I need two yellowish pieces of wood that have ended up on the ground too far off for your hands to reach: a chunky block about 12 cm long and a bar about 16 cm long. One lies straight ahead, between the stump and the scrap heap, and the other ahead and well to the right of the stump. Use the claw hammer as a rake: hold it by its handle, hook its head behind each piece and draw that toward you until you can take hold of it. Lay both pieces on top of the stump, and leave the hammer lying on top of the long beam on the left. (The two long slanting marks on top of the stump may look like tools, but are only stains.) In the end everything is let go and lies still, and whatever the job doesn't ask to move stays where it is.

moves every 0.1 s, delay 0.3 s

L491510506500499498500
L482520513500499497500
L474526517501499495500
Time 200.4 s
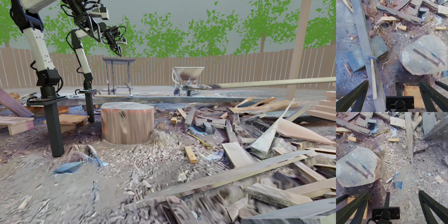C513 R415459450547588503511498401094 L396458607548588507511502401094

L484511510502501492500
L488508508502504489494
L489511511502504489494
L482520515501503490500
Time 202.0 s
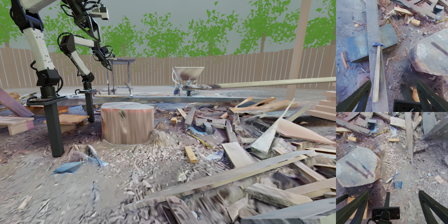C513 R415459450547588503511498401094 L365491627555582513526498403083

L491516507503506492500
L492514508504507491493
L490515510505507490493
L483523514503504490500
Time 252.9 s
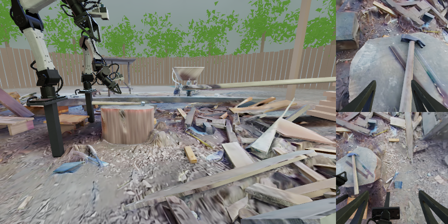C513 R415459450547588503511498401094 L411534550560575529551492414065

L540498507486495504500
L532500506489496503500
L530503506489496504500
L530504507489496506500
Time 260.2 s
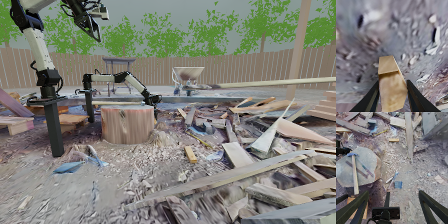C513 R415459450547588503511498401094 L468601585525597495595475484048

L514418498500501495490
L515440498500501494490
L506467498
L496486499
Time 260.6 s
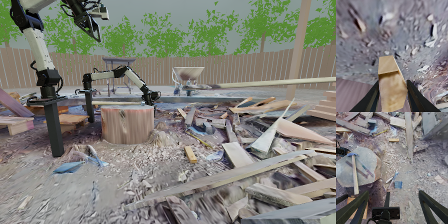C513 R415459450547588503511498401094 L465585584522598494596478483048

L495488499
L498486499
L500485499
L504483499
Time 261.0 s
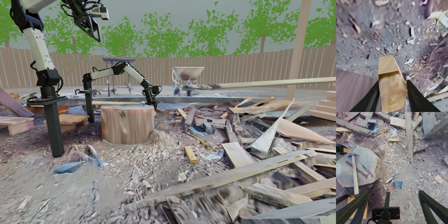C513 R415459450547588503511498401094 L467581584524597494596476483048

L507483499
L506488499
L502497499
L498505499
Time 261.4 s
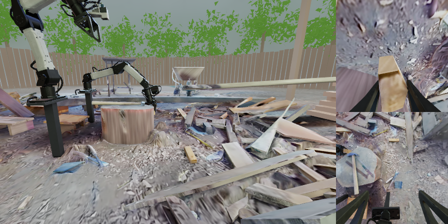C513 R415459450547588503511498401094 L466578584523597494596476483048

L497507500
L497506500
L497506500
L497506500
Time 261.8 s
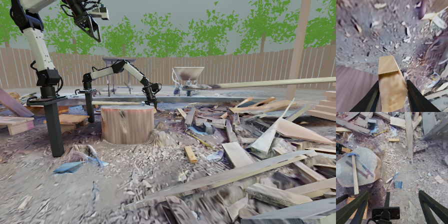C513 R415459450547588503511498401094 L467576584525597494595475483048

L497506500
L497506500
L497506500
L498505500
L499505500
L499504500
L498481500500502501490
L497459499501504502490
L497437499501506502490
L501414499501507500490
L508422499500506496490
L508418498500506495490
L504419497500507497490
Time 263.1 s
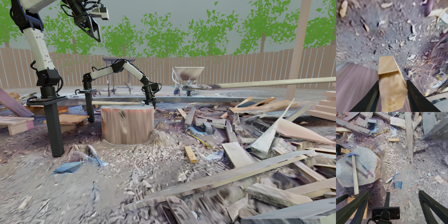C513 R415459450547588503511498401094 L463569584518598494596482478048

L487419490500511500490
L476417484500515499490
L478433485500512499490
L473454483500512499490
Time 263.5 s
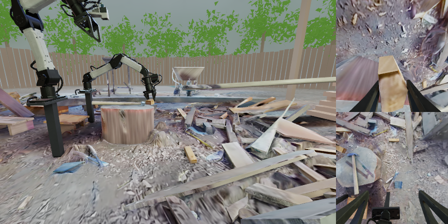C513 R415459450547588503511498401094 L463552584518598494594481472048

L469476483500511500490
L458487483500512502490
L478483487500509498490
L488477485499509493490
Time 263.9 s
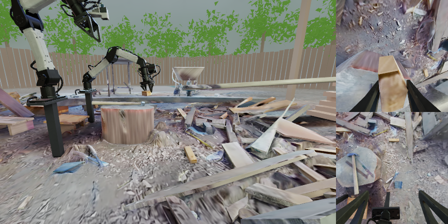C513 R415459450547588503511498401094 L453537579514599493590484459048

L489477483499509491490
L476481481499511493490
L486482484499508493490
L488484484498509492490
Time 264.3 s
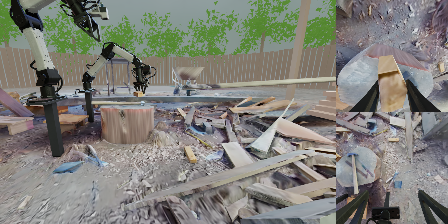C513 R415459450547588503511498401094 L441538574508599493586490450048

L487485484498509492490
L476486482498510493490
L486485484498508494490
L487487483498508493490
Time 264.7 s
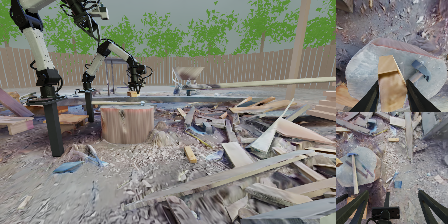C513 R415459450547588503511498401094 L431538570506600493581491442048

L486490482498508493490
L474493481499510495490
L484491484498508495490
L496500488498505493490
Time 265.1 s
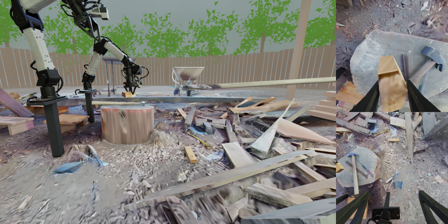C513 R415459450547588503511498401094 L421539565504600492575492434048

L505507493498502492490
L505513495498501493490
L506512494498502494490
L508511494498501494490
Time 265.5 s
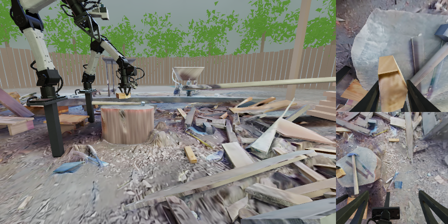C513 R415459450547588503511498401094 L414541561502600492570493429048

L508509495498501495490
L506511496499501496490
L505512497
L505514498
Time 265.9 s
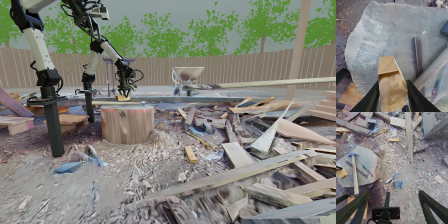C513 R415459450547588503511498401094 L413545560505600491568490428048

L505514499
L505513499
L505512499
L504509499
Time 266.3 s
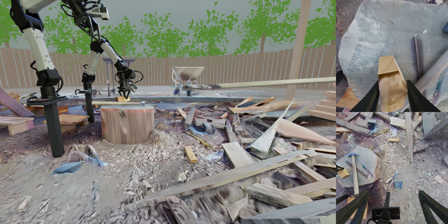C513 R415459450547588503511498401094 L413547560506599491568490427048

L504507499
L504505499
L504504499
L503505500
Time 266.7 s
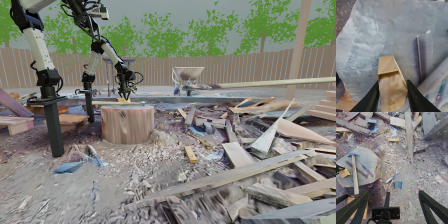C513 R415459450547588503511498401094 L413549560506599491568489427048

L503505500
L502504500
L502502500
L502502500
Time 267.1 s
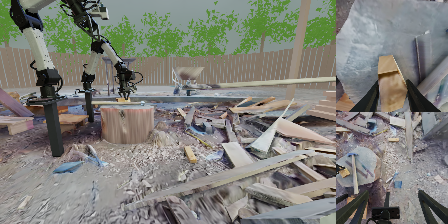C513 R415459450547588503511498401094 L414550559507599491568489427048

L502502500
L502502500
L501502500
L501502500
L501502500
L501502500
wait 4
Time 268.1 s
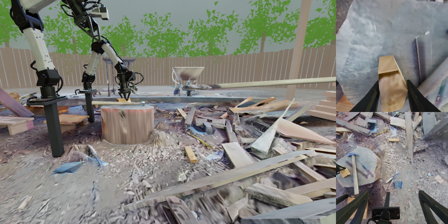C513 R415459450547588503511498401094 L414550559507599491567488427048

hold
hold
R497509512500499499500 L499499500500499501527
R493517523501499497500 L499499500500499501528
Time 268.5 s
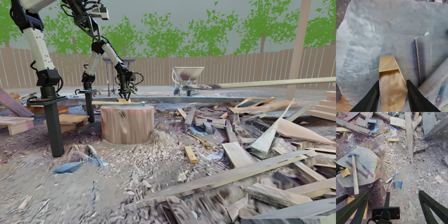C513 R415459450547588503511498401094 L414551559508599491567488427048

R490524532501499496500 L499499500500499501525
R495512522500501493500 L499497501
R499508520500503491495 L499481501
R501511521500504490495 L499466501
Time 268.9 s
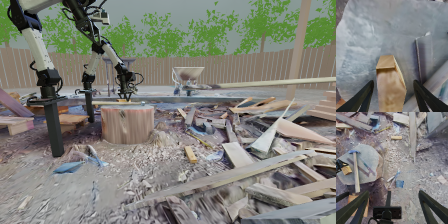C513 R411466457544590507516500401094 L414552559508599491567488427074

R498518528500503491500 L500451500
R500511519501504491500 L503450499
R503509518501506490500 L504444503500501497500
R503511521501506490500 L498445508501503498500
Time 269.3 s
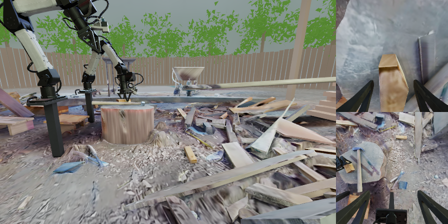C513 R408472466546588509520500402090 L413549560505599491568490427074

R499517529501504490500 L494442513502504499500
R501510520501505491500 L496451511502505498500
R503509518502506490494 L495455520504508496506
R503510520502506489494 L491459529506511495506
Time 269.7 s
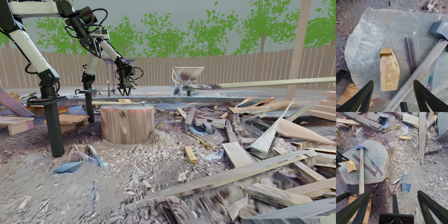C513 R405479475549586510522499402090 L414537559508599491567488427074

R500517527502505489500 L489458538508513493500
R502510520503505491500 L489466532507511495500
R504509519503507490500 L485473533508512496505
R504510523504506489500 L483478534509514496505
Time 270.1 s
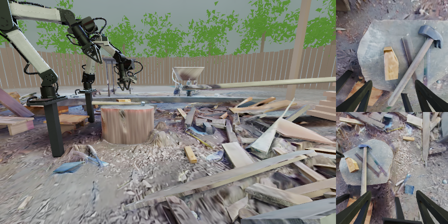C513 R402486484552585511524498403085 L414527564513599491561485422079

R500517530503504489500 L481477540510516495500
R502512521503505491500 L486477532508513495500
R505512521503506491494 L488475532508514493505
R504515525503506491494 L487477533509515494505
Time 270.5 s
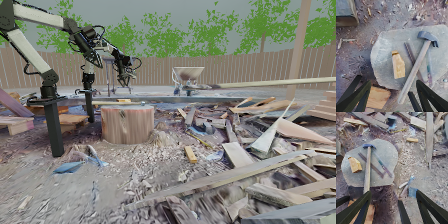C513 R399491492556582513526498403085 L411521573517598495552486416084

R500522532502504491500 L484475539510516493500
R502516523502505492500 L489477530508513493500
R504513522503506491500 L489478529509514493505
R503513525504506490500 L488478531509516493505
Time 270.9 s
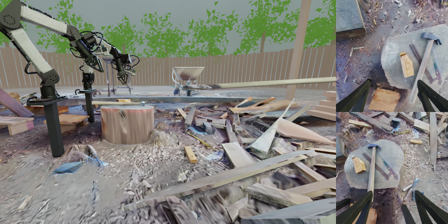C513 R397498501559580515527498404080 L409516583523597498542488410088

R499520532503504490500 L486476537510517493500
R501517523503504492500 L489478529508513493500
R503515522504505491494 L492483514505511496500
R502516525504505491494 L494490504503508498500
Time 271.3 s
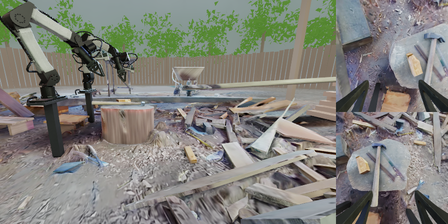C513 R394504510562577516528498404080 L406512593529596502532492405092

R498523531503503491500 L495493501502506499500
R500518522502504492500 L495493500501504499500
R502519517503504492500 L495493499501503499500
R503522517504504491500 L495493500
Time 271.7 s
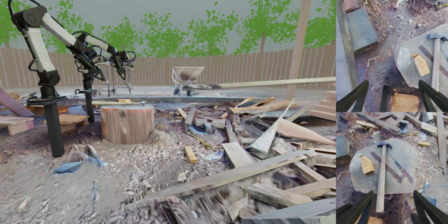C513 R392511519564575517529498404074 L405510596532595503525495403092

R501530519503504492500 L495493499
R501525514502503493500 L496495500
R504520508504504493500 L497498500
R506516503504504493500
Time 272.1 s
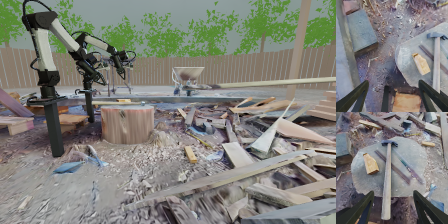C513 R390520525566573518529497404074 L405508596533594503523495403092

R506518500502504494500
R505517499501503495500
R504513499501503495500
R504511498501503495500
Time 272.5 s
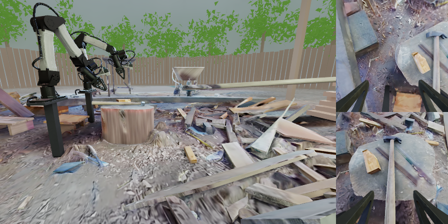C513 R390527527568571519529498404074 L404508596533594503522496403093

R504510497501503495500
R503510496500503496500
R503510496500503496500
R503510496500503496500
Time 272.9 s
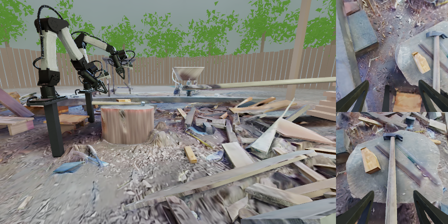C513 R391531528568571520528500404074 L404508596533594503522496403093

R503508495499503496500
R503505495499503496500
R503503495499503496500
R503502494499503496500
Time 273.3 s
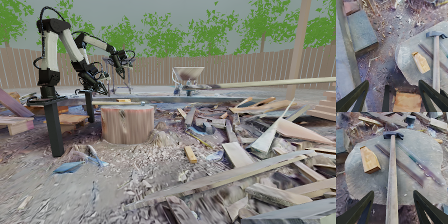C513 R391534528568571520528500404074 L404508596533594503522496403093

R503502494499503496500
R503502494499503496500
R502502494499502496500
R501501496499502497500
